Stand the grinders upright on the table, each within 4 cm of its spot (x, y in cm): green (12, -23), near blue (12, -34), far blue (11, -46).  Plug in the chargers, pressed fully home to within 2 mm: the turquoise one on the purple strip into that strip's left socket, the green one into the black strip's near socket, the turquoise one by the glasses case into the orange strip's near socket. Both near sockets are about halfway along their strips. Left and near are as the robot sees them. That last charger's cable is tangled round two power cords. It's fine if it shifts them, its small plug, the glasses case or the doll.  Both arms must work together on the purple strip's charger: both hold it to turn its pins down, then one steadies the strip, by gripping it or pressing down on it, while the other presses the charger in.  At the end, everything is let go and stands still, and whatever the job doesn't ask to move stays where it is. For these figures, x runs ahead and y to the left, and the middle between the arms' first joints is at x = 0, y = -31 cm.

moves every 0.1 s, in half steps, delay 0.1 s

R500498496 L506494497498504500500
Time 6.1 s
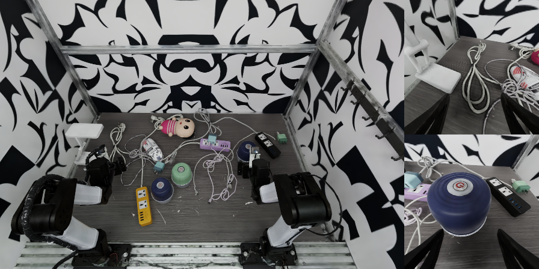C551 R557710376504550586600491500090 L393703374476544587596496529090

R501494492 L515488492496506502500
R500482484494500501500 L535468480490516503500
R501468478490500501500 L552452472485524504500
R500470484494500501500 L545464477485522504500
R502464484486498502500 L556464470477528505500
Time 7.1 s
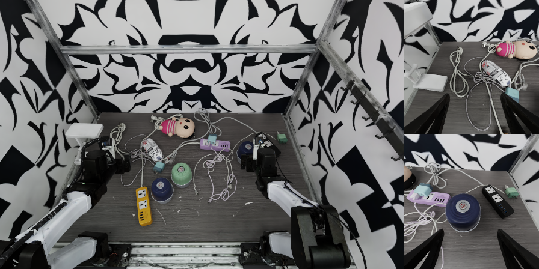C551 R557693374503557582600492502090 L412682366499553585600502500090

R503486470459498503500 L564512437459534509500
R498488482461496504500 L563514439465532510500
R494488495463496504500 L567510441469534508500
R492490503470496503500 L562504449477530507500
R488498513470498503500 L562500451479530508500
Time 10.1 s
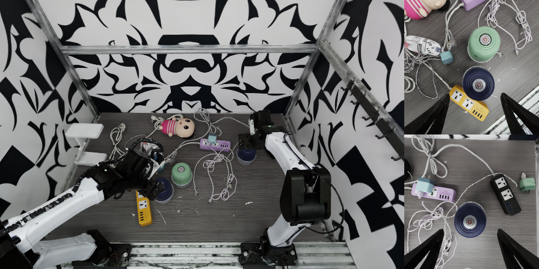C551 R554687384498588548600498507090 L454687338530588537579499438090

hold
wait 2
R499508506 L510506503
R497516510 L518512504500504500500
R496534514 L525526509
R496542518502498500500 L525532513502506498500
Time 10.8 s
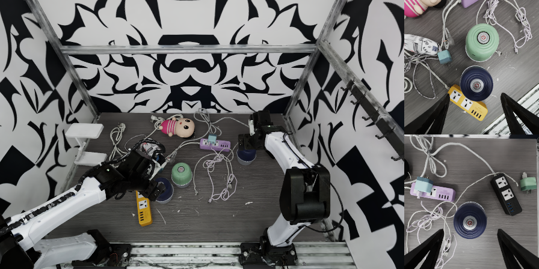C551 R554688384498588547600498507090 L456689338530589535578499437090

R496538514 L521528512504504496500
R497540506 L511532507
R498536502 L506534505
R498536500 L502536502
R498536498 L502534502
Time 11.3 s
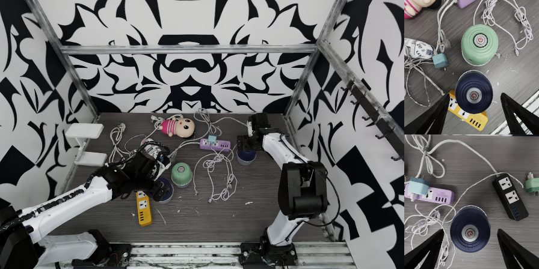C551 R553694387498588548600498507090 L459693339531588536577499436090

R498532498 L500530502
R498530498 L500528502
R498528500 L500528502
R498532498 L500530502
R498528496 L498526500
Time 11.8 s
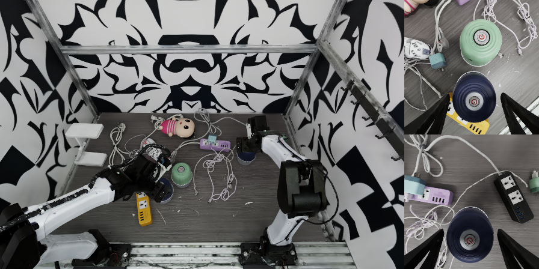C551 R553697387498588548600498507090 L459697340532588536577498436090

R499522494 L498520500
R499516494 L496516498
R499514494 L496514498
R499514492 L496516498
R499516492 L494516495
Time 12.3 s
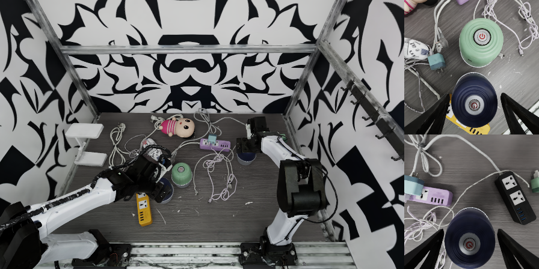C551 R553699388498587549600498507090 L460698340532587536577499436090

R499514492 L496512498
R498506496 L498506500
hold
hold
hold
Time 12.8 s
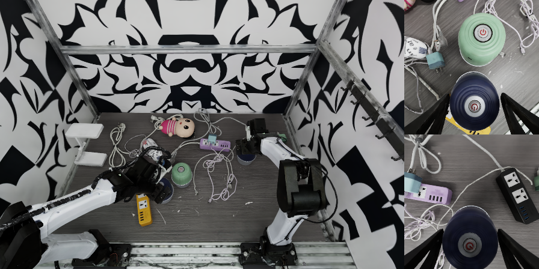C551 R553700387498588548600499507090 L459699340532588536577499436090

hold
hold
L498502500500500502478
L498500500500500502478
L498500500500500502488
L498500500500500502489
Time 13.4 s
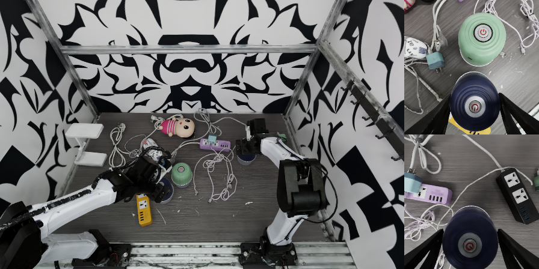C551 R553700387498588548600498508090 L459699340532588536577499436080

L498500500500500502489
hold
L498490500
L500480498
L500452498
L500424500
L512394499502504496490
L526370503509506493490
L550384488511514489490
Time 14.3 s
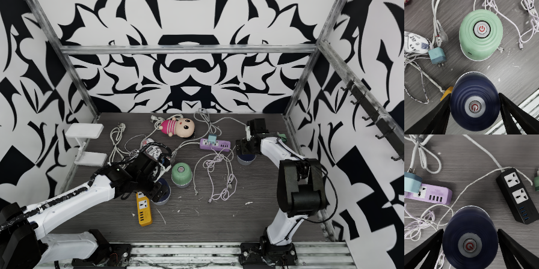C551 R553700387498588548600498508090 L458693338528591531576499435080

L564406469511522491490
L550438471507516493490
L552456470507516493490
L562464473509518491490
L576466467510520487490
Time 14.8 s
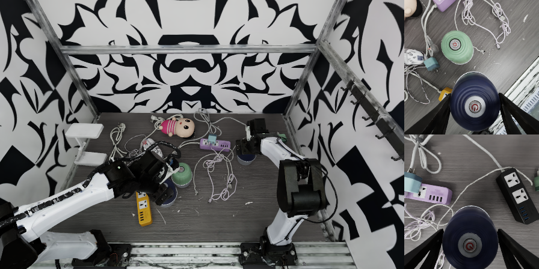C551 R553700387498588548600498508090 L467685330531591527566499425080

L589462464510524485490
L594458467510522481490
L598454471510522479490
L600458471511520477490
L602464471511520477490
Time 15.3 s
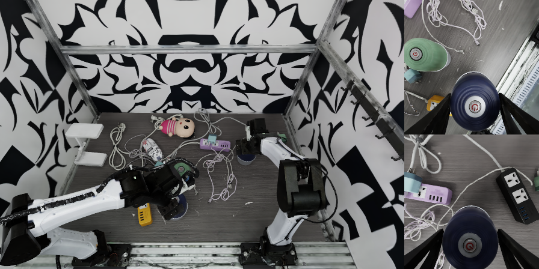C551 R553700387498588548600498508090 L479687318533593518549500413080

L587462482509514477490
L580470487509508477490
L576478491509502475490
L571488492509500475490
L565498495509496477490
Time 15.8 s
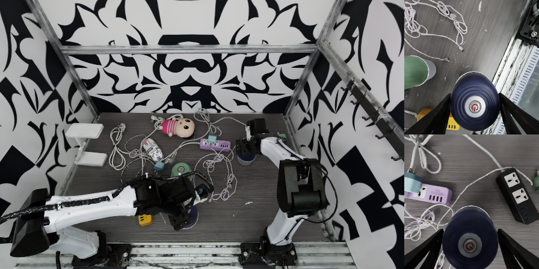C551 R553700387498588548600498508090 L490691311536592514538499408080

L548494505508494479490
L539494511508492483490
L537490512508494481490
L535492512508494481490
L533494510506494481490
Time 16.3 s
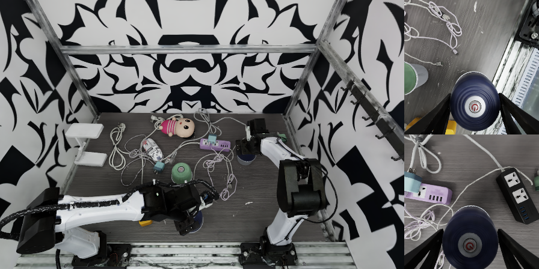C551 R553700387498588548600498508090 L493696309537592515538499407080

L531486512506494483490
L531482512506494483490
L531482512506496481490
L529484511506496483490
L525490511506496485490
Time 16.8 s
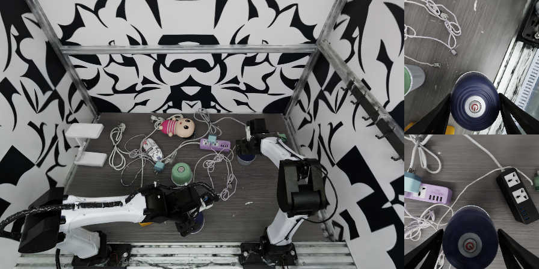C551 R553700387498588548600498508090 L494699309539591515538499408080

L521494508506496487490
L519496508505496489490
L515498508503496490490
L513496506503496492490
L511496505503496494490
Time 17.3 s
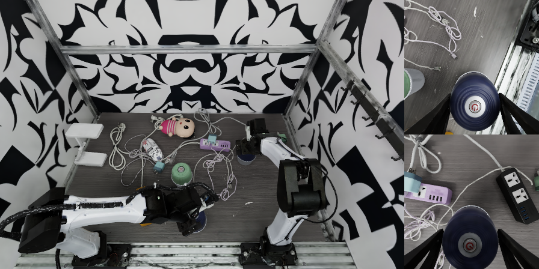C551 R553700387498588548600498508090 L496699310542589516538499408080

L509496505503496494490
L509496505503496494490
L509496505503496494490
L507496505503496494490
L506496503
